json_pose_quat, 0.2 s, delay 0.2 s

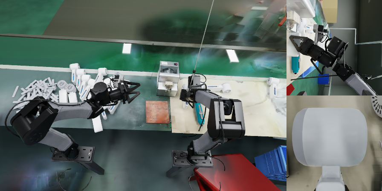R 360 -312 42, 51 -7 -86, -17 -98 -3, 22. L 275 -10 221, 40 -91 -2, 2 -1 100, 62. Camera -173 -40 851, 55 0 -84, 4 -100 2
{"right": {"position": [0.360, -0.312, 0.042], "rotation": [0.010, 0.960, -0.087, 0.264], "gripper": 0.022}, "left": {"position": [0.275, -0.010, 0.221], "rotation": [0.688, 0.696, 0.152, 0.140], "gripper": 0.062}}

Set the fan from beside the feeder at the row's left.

{"right": {"position": [0.349, -0.315, 0.028], "rotation": [0.019, 0.965, -0.080, 0.250], "gripper": 0.000}, "left": {"rotation": [0.688, 0.696, 0.151, 0.141], "gripper": 0.063}}
